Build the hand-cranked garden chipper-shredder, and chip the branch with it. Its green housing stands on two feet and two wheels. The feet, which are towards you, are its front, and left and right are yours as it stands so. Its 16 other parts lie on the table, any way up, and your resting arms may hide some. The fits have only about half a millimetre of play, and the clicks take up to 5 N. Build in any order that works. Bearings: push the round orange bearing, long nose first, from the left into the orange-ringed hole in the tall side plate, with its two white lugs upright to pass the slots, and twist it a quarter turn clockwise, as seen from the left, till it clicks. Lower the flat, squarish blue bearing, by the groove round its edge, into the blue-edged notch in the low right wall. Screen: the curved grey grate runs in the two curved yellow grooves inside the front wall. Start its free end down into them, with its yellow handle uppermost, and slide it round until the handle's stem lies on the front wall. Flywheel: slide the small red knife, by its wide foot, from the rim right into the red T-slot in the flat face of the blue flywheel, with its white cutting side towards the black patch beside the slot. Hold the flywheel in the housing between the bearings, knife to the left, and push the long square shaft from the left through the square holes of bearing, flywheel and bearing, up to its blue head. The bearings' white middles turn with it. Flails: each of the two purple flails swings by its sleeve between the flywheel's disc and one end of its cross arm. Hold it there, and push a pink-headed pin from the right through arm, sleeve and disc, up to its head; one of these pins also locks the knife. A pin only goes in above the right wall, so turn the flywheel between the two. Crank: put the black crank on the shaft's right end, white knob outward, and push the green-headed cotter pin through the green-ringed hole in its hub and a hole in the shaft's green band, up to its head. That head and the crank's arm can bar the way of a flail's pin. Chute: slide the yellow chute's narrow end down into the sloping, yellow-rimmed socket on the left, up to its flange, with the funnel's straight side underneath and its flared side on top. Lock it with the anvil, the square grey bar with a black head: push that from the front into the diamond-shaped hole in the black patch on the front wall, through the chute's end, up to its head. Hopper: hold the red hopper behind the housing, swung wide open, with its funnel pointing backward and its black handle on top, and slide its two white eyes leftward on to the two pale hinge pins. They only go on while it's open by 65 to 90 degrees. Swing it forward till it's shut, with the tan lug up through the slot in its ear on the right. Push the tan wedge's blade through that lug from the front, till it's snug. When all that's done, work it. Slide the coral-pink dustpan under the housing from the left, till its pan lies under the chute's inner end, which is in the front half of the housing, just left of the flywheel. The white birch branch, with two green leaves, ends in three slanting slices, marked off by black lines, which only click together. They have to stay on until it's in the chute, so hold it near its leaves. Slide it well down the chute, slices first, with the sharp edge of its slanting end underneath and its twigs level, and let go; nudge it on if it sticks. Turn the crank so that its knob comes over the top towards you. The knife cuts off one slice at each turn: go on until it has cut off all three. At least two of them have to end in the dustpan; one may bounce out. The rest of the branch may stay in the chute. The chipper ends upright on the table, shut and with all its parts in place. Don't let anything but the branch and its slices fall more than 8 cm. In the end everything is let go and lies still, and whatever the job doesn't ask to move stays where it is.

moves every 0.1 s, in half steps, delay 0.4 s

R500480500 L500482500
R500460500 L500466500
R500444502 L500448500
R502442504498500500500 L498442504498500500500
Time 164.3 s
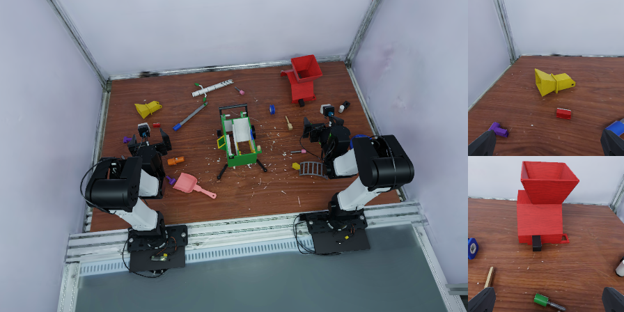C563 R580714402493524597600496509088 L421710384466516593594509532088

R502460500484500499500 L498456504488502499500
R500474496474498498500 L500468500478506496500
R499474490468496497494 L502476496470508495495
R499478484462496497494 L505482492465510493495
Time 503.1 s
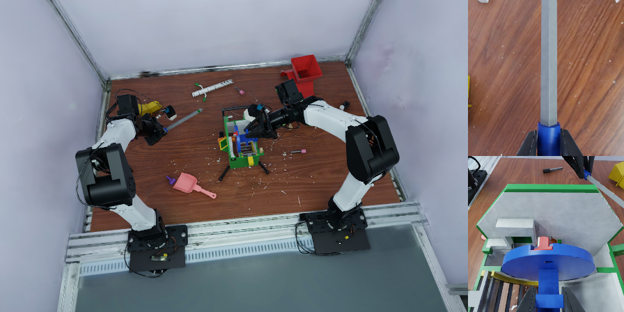C563 R511701374414550488487500599019 L432716388529582549554528421018

L499458440541538514490
L510462435543542514490
L534466437545546516490
L551464450547546516490
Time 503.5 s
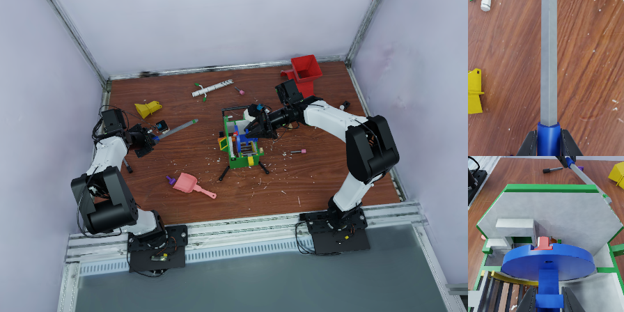C563 R511701374414550488487500599019 L428713378529578556544541420018

L549466474537538511490
L551470493532530507490
L550470507526524504490
L552472507524520504490
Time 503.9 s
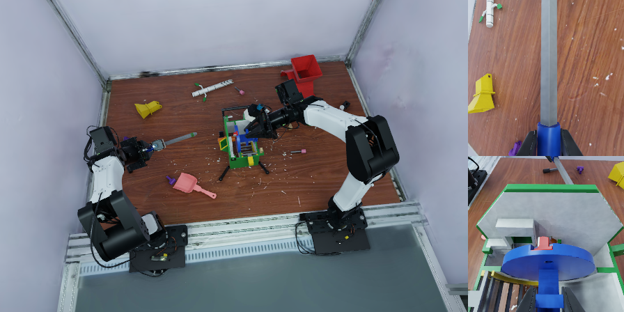C563 R511701374414550488487500599019 L428711366533570564525559423018

L537470507522514502490
L527472510518508500490
L521476510514504499490
L521478510510502497490
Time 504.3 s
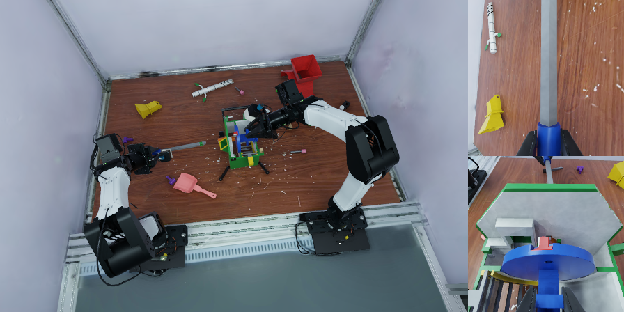C563 R511701374414550488487500599019 L435710364537566565514565426018

L519478508510500499490
L517478510510498499490
L517480508508498499490
L511480509508496499490
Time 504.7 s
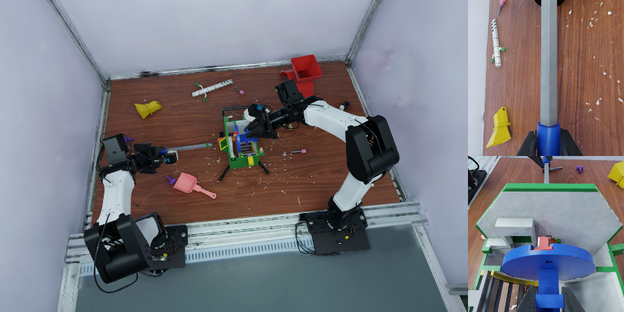C563 R511701374414550488487501599019 L440709365541563566509569428018

L503480508508496499490
L499480506508496499490
L499478506510498499490
L499478506510500499490
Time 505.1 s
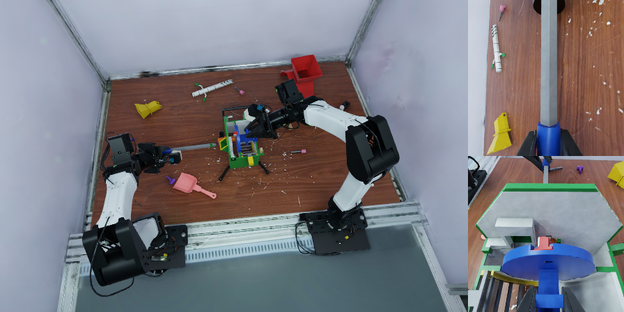C563 R511701374414550488487501599019 L443709365541563566509569428018

L499478506510500499490
L502482504508500499490
L502488502
L502492502
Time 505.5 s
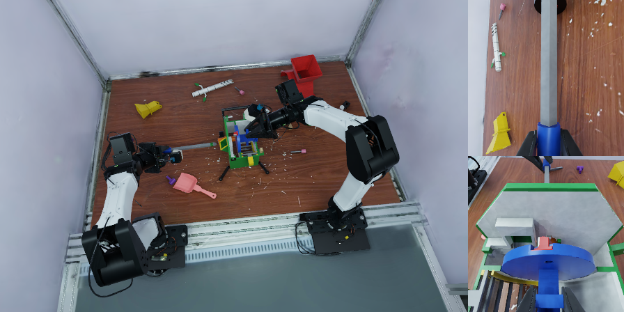C563 R511701374414550488487501599019 L443709365540563567510569429018

hold
L504498500
L504498500
hold
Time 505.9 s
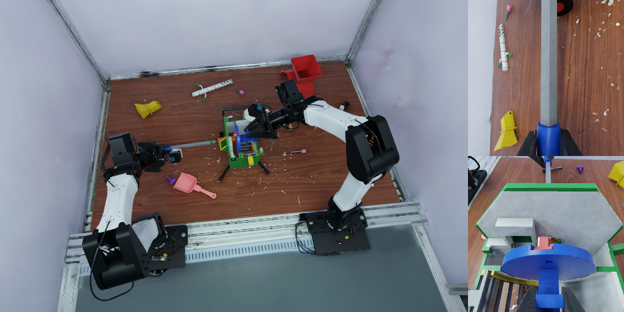C563 R511701374414550488487501599019 L443707366540561569510572431018

hold
hold
hold
hold
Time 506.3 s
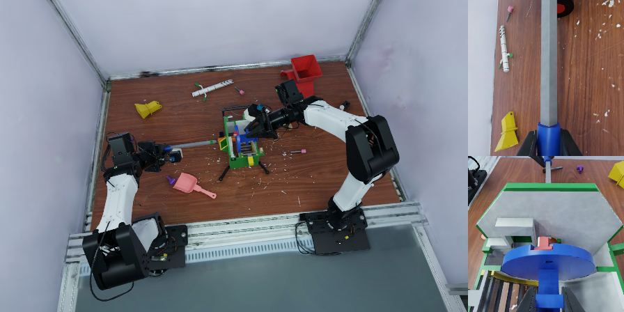C563 R511701374414550488487501599019 L443707366540560569510572431018

L500502502496500500490
L500504504494500499490
L502502504
L502494504
L504490502
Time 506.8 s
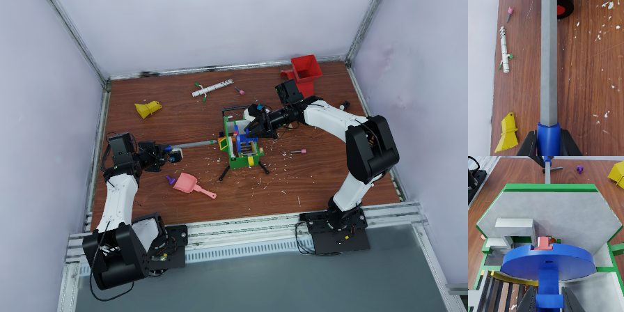C563 R511701374414550488487501599019 L443707366541560569510572431018

L504490502
L502492504
L502492504
L500492504
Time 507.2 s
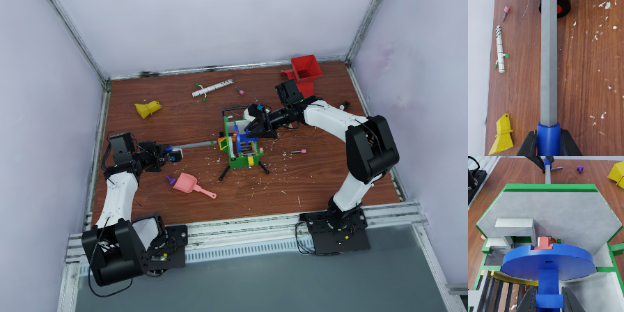C563 R511701374414550488487501599019 L444708366541562567511570429018

L498492504
L493492505502496504490
L493492505502496504490
L493492505501496506490
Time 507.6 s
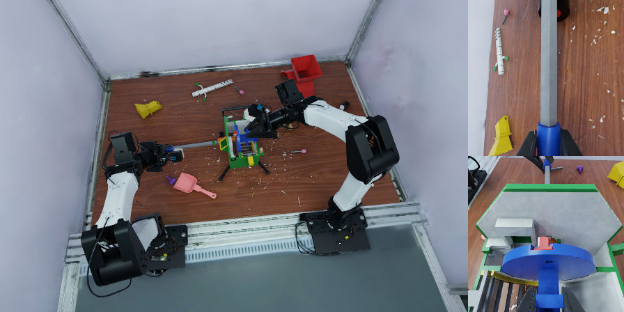C563 R511701374414550488487501599019 L445708366543562566511569429018

L494490503502498504490
L496492504
L496496500
hold
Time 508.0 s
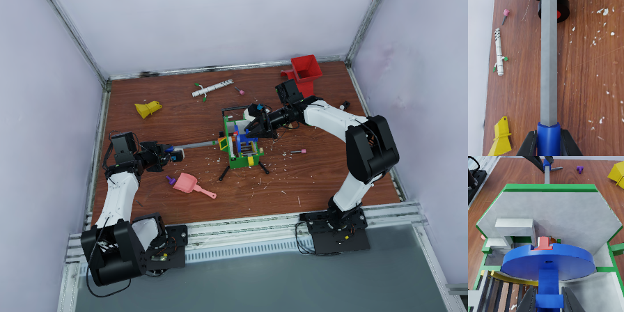C563 R511701374414550488487501599019 L445708366542562566511569429018

L498502498
hold
hold
hold
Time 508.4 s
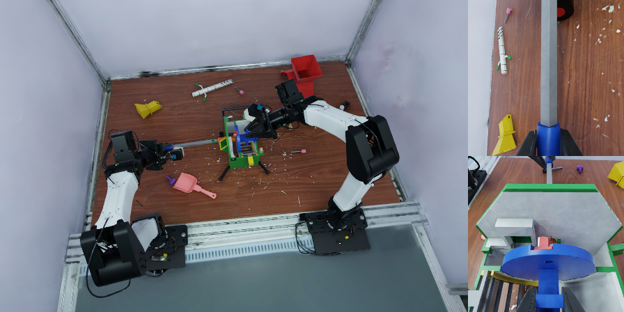C563 R511701374414550488487501599019 L444707367541562567511570429018

hold
L504500498
L506502499
L508502499
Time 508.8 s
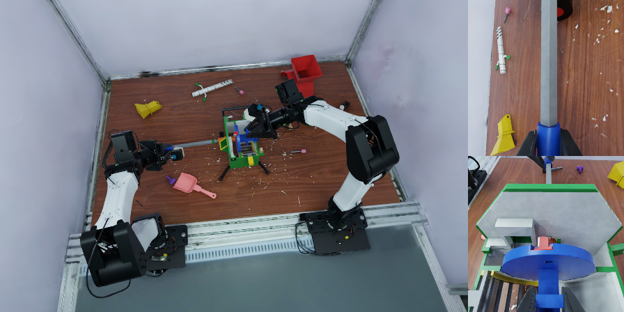C563 R511701374414550488487501599019 L444707367541562567511570429018

L508502499
L508502501
L508502501
L508502501
L508502501
L506502503
L506502503
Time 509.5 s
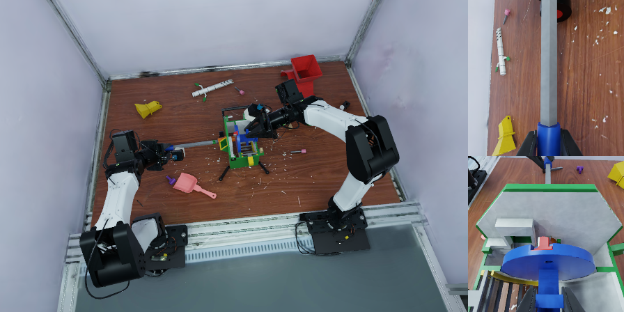C563 R511701374414550488487501599019 L445707366541562567510570429018

L508502503
L508502503
L506502503
L502502502
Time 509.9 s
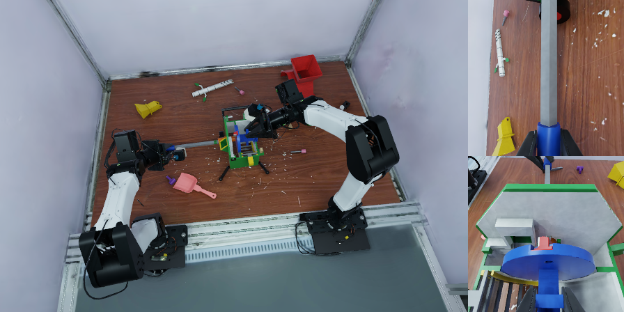C563 R511701374414550488487501599019 L446707366541563566510569429018

L502502502
hold
L502504502
L502506500
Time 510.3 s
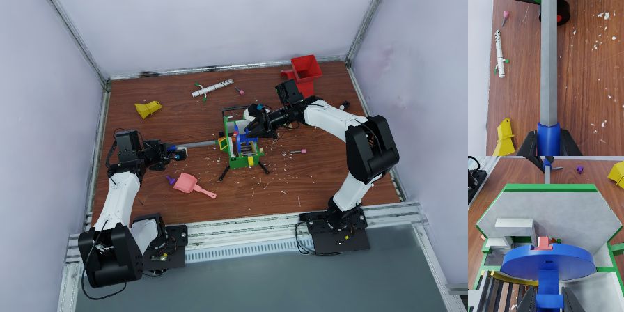C563 R511701374414550488487501599019 L447707366541563566510569428018

L500506498
L500506498
hold
hold
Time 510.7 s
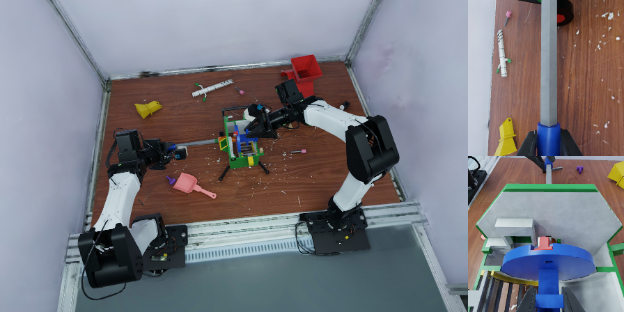C563 R511701374414550488487501599019 L447706367541562567510570429018

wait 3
L510500501500502498509
L520498502
L526498504500500496500
L527496509
L527496509
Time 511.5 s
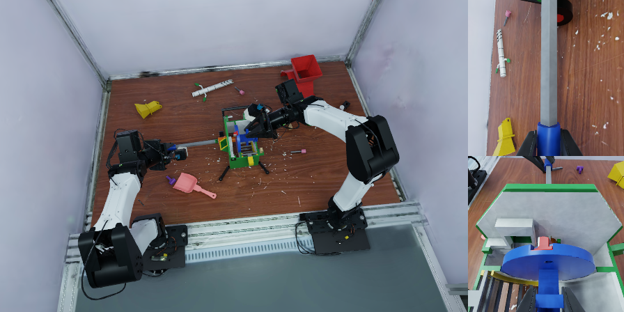C563 R511701374414550488487501599019 L447707367541562567511570429018

L527494509
L527496509
L527498510
L529498509
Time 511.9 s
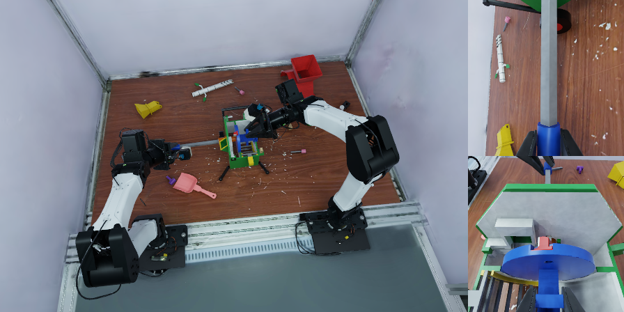C563 R511701374414550488487501599019 L452707367543561566510570429018

L527498509
L517500508
L513500507500498500500
L512502505
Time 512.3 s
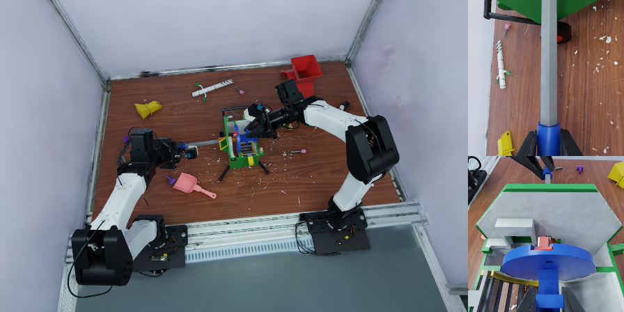C563 R511701374414550488487501599019 L457706368543561566510570429018

L514500505
L514500505
L516502505500500500500
L515502507
